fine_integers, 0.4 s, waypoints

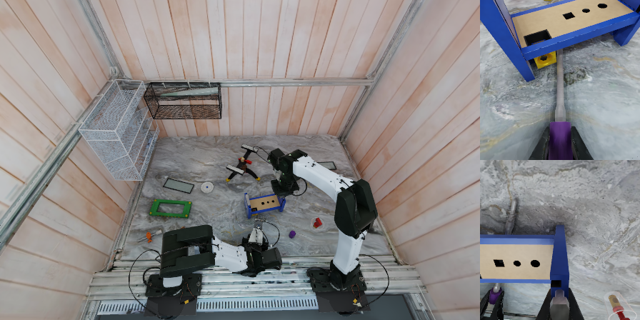R 313 -131 98, 0 0 -100, 18 -98 0, 12. L 174 -12 13, 79 -16 -60, -21 -98 -1, 20. Camera -117 59 880, 63 -1 -78, -2 -100 0
31293,-13081,9750,31239,2880,-53,1197,17361,-1160,1309,27180,-3012,13710,1980

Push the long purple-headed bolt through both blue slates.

31291,-13074,9624,31227,2879,-109,37,17489,-2548,1109,27154,-3208,13576,644
